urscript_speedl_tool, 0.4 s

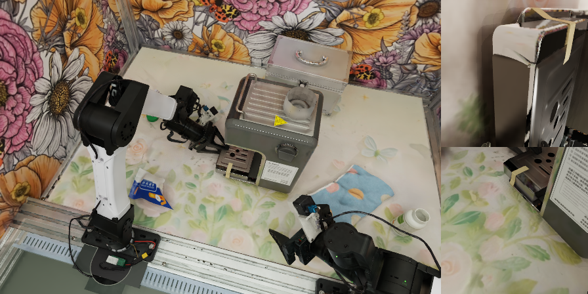R 167 646 209, -51 54 66, 79 0 61, 96. L 12 742 469, 81 54 -22, 52 -84 -13, 34. Camera 771, 1 84 54, 100 -1 0

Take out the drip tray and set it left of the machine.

speedl(in_tool([0.000, 0.001, 0.001, 0.00, 0.00, 0.00]), a=5) # right
rq_move(0) # right
speedl(in_tool([0.000, 0.001, 0.000, 0.00, 0.00, 0.00]), a=5) # left
rq_move(169) # left
